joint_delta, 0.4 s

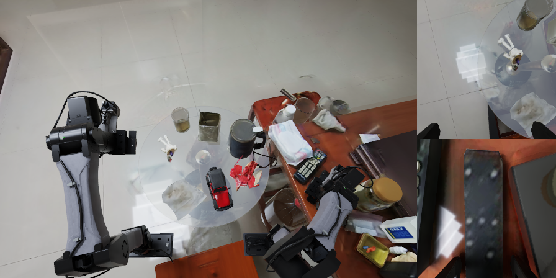R joints -49 65 42 -45 -4 -8, 175 -418 90, 30 -24 -92, -64 -77 -1, 51. L joints 12 78 99 -85 7 11, 276 283 299, 44 -1 -90, 0 -100 1, 92. Camera -41 16 898, 48 -2 -87, -1 -100 2

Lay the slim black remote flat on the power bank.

R500500499502500500491
